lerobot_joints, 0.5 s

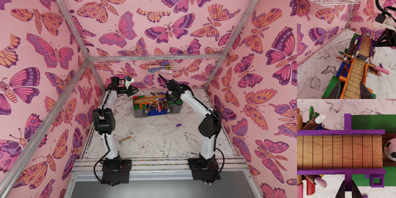R joints 28 114 113 -64 12 19, 438 -110 198, 47 1 -88, 11 -99 4, 9. L joints 1 118 106 -35 66 30, 496 164 259, 30 -91 -29, -90 -37 24, 29. Camera -121 73 886, 64 0 -77, -2 -100 -1
{"right_j1.pos": 28.3, "right_j2.pos": 114.0, "right_j3.pos": 113.4, "right_j4.pos": -63.7, "right_j5.pos": 12.3, "right_j6.pos": 18.7, "right_grip.pos": 10, "left_j1.pos": 1.3, "left_j2.pos": 117.6, "left_j3.pos": 106.0, "left_j4.pos": -35.1, "left_j5.pos": 66.1, "left_j6.pos": 29.7, "left_grip.pos": 31}

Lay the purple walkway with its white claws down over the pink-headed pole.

{"right_j1.pos": 27.0, "right_j2.pos": 113.3, "right_j3.pos": 111.4, "right_j4.pos": -62.3, "right_j5.pos": 12.0, "right_j6.pos": 18.0, "right_grip.pos": 0, "left_j1.pos": 1.3, "left_j2.pos": 117.6, "left_j3.pos": 106.0, "left_j4.pos": -35.1, "left_j5.pos": 66.1, "left_j6.pos": 29.7, "left_grip.pos": 32}
